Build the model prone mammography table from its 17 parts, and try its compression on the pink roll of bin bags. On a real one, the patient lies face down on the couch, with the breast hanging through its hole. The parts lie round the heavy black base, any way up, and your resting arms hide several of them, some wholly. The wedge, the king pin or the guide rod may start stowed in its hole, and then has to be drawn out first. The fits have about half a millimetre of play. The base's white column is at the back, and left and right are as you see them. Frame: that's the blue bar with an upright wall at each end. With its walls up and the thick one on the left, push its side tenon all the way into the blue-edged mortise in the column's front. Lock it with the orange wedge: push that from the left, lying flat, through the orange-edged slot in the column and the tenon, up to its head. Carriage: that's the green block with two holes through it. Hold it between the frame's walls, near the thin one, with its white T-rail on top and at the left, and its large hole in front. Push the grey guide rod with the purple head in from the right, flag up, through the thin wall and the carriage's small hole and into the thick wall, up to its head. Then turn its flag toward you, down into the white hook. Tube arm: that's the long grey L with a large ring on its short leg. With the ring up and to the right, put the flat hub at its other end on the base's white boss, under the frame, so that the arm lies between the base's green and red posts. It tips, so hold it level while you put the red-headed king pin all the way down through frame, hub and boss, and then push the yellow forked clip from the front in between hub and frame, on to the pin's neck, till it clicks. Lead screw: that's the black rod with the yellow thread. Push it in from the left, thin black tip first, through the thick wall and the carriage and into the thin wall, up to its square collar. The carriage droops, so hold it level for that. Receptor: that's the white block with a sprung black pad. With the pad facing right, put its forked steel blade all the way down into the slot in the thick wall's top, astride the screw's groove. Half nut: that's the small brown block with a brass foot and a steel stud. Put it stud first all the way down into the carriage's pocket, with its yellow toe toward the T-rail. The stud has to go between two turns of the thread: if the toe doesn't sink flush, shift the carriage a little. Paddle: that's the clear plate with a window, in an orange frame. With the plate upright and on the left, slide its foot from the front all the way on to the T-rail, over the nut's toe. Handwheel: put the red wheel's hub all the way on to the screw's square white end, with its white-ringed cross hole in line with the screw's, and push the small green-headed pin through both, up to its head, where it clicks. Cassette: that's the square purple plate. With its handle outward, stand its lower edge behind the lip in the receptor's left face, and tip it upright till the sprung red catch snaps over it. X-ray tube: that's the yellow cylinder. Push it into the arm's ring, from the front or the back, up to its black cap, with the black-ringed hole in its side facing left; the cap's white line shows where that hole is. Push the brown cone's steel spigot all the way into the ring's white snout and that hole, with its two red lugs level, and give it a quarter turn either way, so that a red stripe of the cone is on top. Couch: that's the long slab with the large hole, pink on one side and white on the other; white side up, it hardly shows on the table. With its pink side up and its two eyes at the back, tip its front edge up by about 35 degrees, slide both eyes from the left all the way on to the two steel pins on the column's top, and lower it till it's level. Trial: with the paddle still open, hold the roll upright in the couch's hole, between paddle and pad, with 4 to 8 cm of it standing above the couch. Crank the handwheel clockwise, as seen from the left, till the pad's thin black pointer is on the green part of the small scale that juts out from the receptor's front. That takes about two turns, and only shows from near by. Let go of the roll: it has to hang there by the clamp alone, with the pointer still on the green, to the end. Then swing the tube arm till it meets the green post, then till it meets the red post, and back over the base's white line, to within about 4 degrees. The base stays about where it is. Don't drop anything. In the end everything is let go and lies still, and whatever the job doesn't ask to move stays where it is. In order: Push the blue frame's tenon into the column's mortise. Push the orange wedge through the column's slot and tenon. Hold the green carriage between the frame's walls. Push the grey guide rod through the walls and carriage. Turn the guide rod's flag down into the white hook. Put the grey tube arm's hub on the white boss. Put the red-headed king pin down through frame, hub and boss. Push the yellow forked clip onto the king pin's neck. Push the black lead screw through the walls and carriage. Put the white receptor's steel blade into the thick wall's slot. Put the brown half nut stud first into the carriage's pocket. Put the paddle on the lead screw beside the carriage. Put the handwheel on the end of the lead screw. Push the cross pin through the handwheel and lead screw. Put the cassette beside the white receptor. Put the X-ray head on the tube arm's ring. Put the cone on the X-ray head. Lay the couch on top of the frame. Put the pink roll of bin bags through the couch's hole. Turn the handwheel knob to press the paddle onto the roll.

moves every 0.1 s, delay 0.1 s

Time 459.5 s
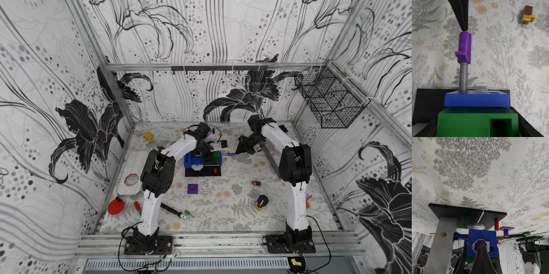C549 R541695391444582491519503402000 L514697385559580503503502400066

R500508502
R500508502
R500508502
R500508501497501500500
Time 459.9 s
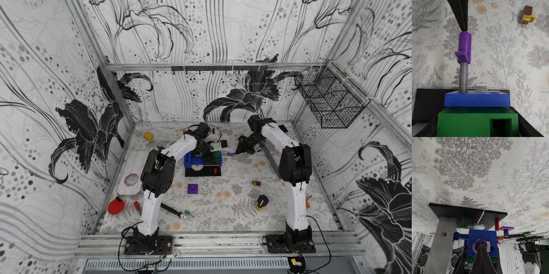C549 R541695392444582492519503402000 L514697385559580503503501400066

R500508501
R500508501
R501506501
R500503501
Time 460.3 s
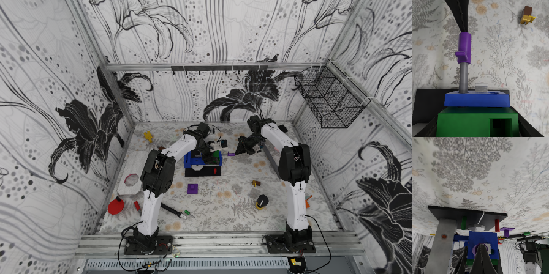C549 R541697392443582490519501402000 L514697385560580502503501400066

hold
R500497500
R500497500
R500498500
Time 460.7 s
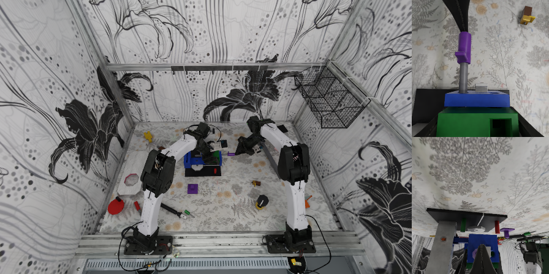C549 R540698392444582490518500402000 L514697385560580502503501400066

R500498500
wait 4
R497498500
R494497499500501499500
R491497499
R488497499
R485497498
R482497498
